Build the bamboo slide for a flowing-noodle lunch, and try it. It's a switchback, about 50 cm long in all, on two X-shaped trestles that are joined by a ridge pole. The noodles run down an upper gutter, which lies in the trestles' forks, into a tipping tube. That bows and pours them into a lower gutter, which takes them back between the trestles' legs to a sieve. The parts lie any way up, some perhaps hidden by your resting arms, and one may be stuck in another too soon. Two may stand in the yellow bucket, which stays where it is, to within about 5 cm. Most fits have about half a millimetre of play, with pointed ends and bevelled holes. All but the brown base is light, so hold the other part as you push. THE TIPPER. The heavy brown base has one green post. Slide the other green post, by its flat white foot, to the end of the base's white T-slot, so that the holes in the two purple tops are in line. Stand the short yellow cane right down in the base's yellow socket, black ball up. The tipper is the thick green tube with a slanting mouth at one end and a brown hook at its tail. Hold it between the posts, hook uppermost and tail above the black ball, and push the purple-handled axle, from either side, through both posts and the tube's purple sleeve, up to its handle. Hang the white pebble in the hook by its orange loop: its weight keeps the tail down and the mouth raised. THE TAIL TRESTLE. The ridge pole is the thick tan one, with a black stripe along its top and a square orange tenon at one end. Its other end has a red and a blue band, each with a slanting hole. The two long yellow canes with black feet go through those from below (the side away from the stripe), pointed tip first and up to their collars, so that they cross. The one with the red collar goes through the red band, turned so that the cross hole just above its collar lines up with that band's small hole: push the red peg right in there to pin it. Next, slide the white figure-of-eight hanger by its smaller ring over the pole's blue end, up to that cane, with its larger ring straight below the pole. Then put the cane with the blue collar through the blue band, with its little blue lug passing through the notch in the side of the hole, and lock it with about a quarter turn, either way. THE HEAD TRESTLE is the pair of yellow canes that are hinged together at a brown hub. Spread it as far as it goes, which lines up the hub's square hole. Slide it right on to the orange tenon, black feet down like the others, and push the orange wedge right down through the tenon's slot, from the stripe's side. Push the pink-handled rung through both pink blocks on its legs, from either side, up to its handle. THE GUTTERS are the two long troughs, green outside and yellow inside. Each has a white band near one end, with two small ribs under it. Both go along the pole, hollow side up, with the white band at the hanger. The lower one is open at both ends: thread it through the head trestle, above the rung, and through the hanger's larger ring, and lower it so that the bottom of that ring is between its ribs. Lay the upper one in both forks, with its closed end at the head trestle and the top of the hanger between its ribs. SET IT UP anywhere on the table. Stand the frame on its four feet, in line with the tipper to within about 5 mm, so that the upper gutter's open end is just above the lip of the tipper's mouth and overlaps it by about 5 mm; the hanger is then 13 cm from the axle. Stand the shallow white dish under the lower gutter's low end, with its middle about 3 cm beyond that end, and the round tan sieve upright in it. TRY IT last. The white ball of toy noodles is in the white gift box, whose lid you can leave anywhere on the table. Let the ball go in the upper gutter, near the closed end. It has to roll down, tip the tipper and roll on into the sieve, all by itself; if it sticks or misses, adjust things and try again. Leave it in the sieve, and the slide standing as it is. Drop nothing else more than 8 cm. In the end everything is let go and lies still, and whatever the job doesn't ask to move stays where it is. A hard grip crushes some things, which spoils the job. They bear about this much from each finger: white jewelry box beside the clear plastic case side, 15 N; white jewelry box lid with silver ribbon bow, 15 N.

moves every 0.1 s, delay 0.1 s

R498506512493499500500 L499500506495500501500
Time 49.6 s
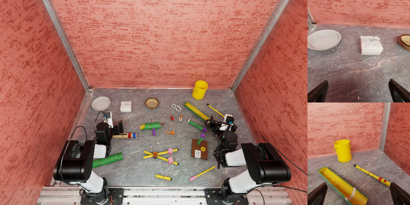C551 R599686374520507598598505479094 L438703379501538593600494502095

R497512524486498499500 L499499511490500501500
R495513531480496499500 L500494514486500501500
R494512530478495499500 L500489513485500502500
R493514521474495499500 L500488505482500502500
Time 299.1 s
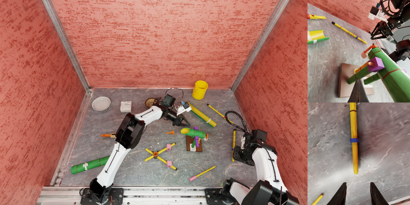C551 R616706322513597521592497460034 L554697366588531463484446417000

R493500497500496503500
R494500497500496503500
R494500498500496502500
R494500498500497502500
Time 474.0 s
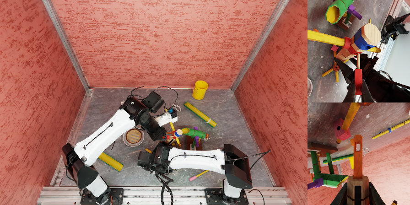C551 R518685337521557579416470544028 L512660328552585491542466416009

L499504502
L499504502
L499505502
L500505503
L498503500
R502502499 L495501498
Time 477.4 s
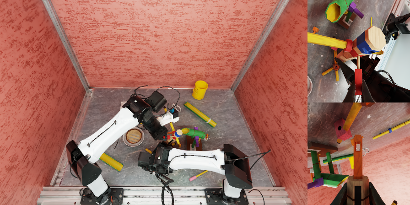C551 R518685337521557579415470544028 L513661329548587490544466417009

R498498501 L515504505
R498498501 L514504504
R498499501 L514504505
R498499501 L514504505
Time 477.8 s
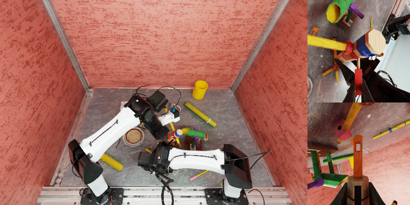C551 R518685337521557579415470544028 L514661329548587490545466417009

R498499500 L512503504
R499498500 L508502502
R499498501 L504500500
L502499500
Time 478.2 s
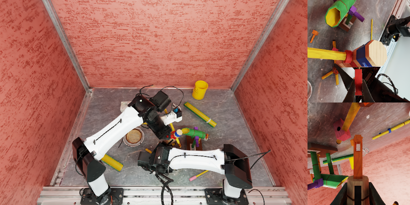C551 R518686337521557579416470544028 L516662330548587490544466417009

R500498500
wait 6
L502501501
L503502501500501499492
L503502501
L503502501
L502502500
L502502500
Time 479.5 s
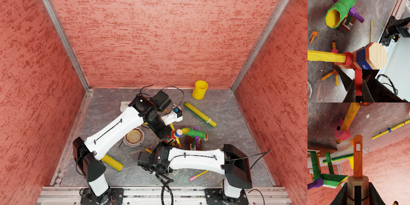C551 R518685337521557580415470544028 L517662330548587490544466417009

L501502500
L501502500
L501502500
L501502500
L501502500
L501502500
L501502500500500500522
L501502501500500500522
L495492503500500500517
R499506499 L486476503
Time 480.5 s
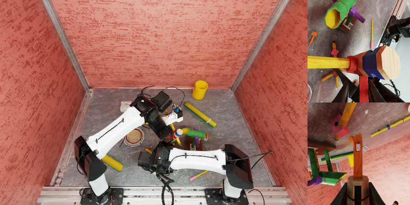C551 R518683338521554581415469542028 L518665331548587489544466417029

R499509499496501500490 L480463503
R499509498496501500490 L477457502
R499509498497501500490 L480469498
R499509498497501500490 L485483494
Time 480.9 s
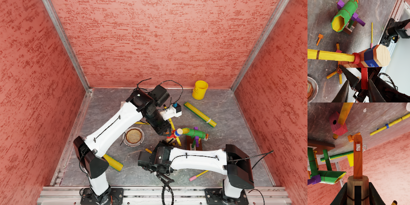C551 R518683338520554582415468542028 L515656334549587492543467416030

R500509499 L489493491496501502500
R500508499 L492494492497500501500
R500506500 L494491494
R500504500 L494488494
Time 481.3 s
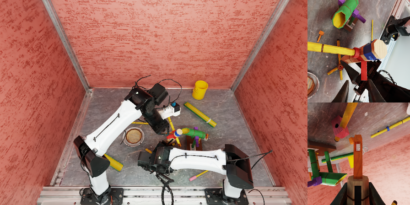C551 R518684337520556580415469543028 L513656333547588489544467417030

L495488495
L496490496
L497493497
L498494497
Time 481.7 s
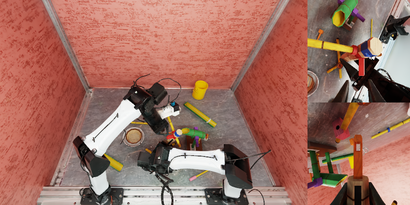C551 R518685337521556580415469543028 L512655333547588489544466417030

L499494498
L500496498
L500498500
hold
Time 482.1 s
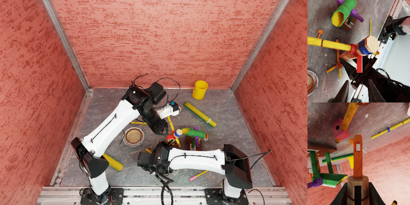C551 R517685337520556580415469543028 L512653332548587489544466417030

hold
hold
R503496504500504504490 L501498509500496497507
R506492509499508508490 L501495518501491494507
R508488512499512513490 L500491527501486490512
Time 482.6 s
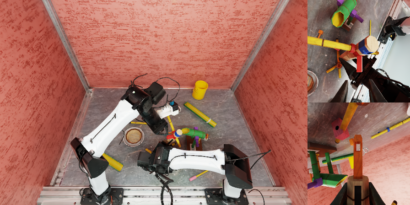C551 R518685337521557580416468544028 L511653333549587490544465417034

R509483515499514516490 L500489531501483488509
R509478514499516519490 L499487534501482486514
R511475513499517520490 L500485537501481484510
R513472513499518521490 L499483539501481483514
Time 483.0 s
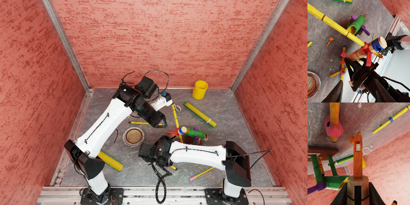C551 R520683343525560576428458556028 L509649342559581501554461425050

R515471512500519522490 L497481541501481482510
R516471511500519522490 L495479541501482481514
R516471509500519522490 L492477540502482481510
R517471509501519522490 L489475539502482481514
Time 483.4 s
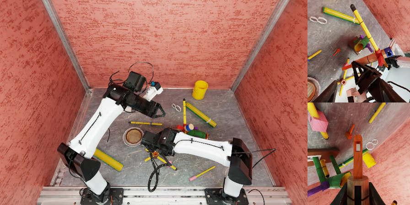C551 R525677348528565571449447568028 L506644354570570515561452437068

R517471508501519522490 L487473538503483480510
R513477504501513517490 L493479527503488485506
R512477503501513517490 L491478526503489485510
R513476504501514518490 L487476527504489484509
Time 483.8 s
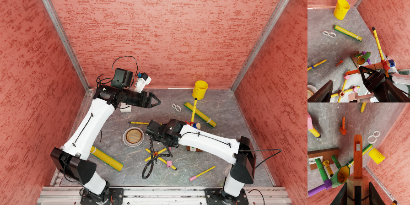C551 R530672351529569567472439575028 L501637365577557530563443447084

R511477504501512516490 L489480522503491486505
R513474505502513517490 L482478524504490486506
R514474503503514518490 L481474523505490485506
R512476502502512516490 L484478520505492486500
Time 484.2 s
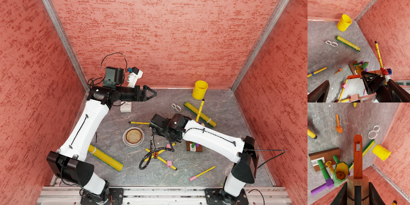C551 R533669354530571563488437577028 L495632371579547539561437452092

R514474503503514518490 L481478523506491486500
R515472503503516519490 L481478525507491486500
R518470504504518521490 L483485531508492488500
R520468504504520523490 L487492535509493491500
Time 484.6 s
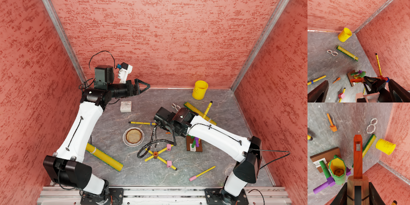C551 R538665356530574560508435576028 L488627377580536549558431456093

R520469502504519522490 L502505537509496495500
R519470501504518522490 L513517539508498499500
R513476499503514518490 L514524536505499501500
R512477498503513516490 L517532536504499504500
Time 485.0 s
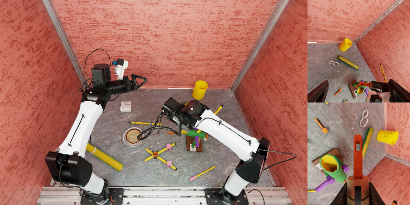C551 R544659358528577557533436569028 L487626385579527554556432453093

R512477498503513516490 L519534535505499506500
R513477498504513516490 L521535535507499507500
R515477498504513517490 L523539535507499508500
R515475497505513517490 L523540534508498508500
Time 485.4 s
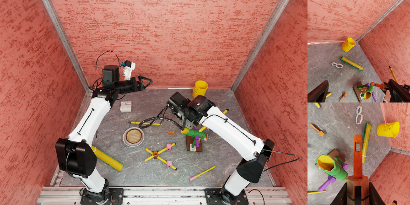C551 R548656359528579555549439563028 L493635393579530553558435451093

R514474497505513517490 L522539533508498508500
R513473496505514517490 L522540531508498509500
R513475496505514517490 L523544530508498509500
R514476495505513517490 L523544529508498509500
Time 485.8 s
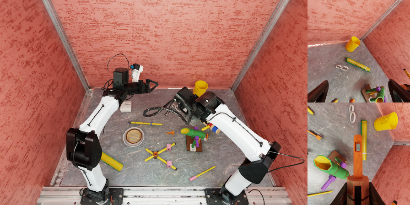C551 R553652359526581553564444553028 L499646400578534553562442447093

R515477495505513517490 L524544527508499509500
R514476494505514517490 L524546525507499509500
R513476495505514517490 L524546524507499509500
R512480494504514516490 L524545522508499509500
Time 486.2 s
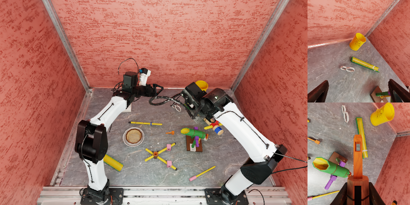C551 R558648359525582552577451542028 L506658405576538553565449444093

R513484494504514516490 L525544520509499509500
R513486493503513515490 L524543519509499508500
R512490493503514515490 L524545517509499508500
R511494493502514515490 L524548516508499509500
